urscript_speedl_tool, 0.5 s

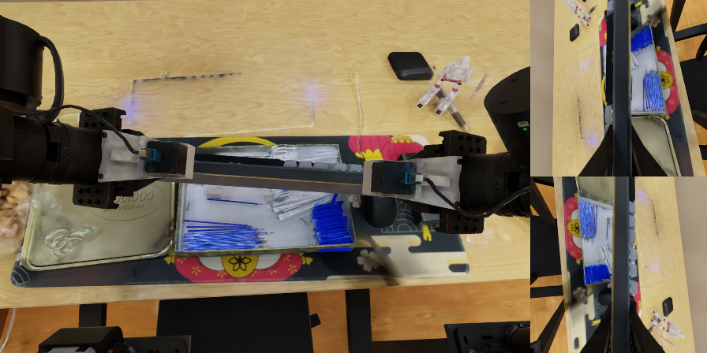R 169 359 183, -47 78 41, 5 -43 90, 19. L -125 361 204, 54 77 34, -6 44 -90, 18. Camera 575, 2 88 47, 100 -2 0

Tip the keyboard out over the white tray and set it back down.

speedl(in_tool([-0.022, 0.222, 0.104, -0.66, 0.16, -0.61]), a=5) # right
rq_move(242) # right
speedl(in_tool([-0.075, -0.168, 0.063, 0.75, -0.13, 0.31]), a=5) # left
rq_move(242) # left
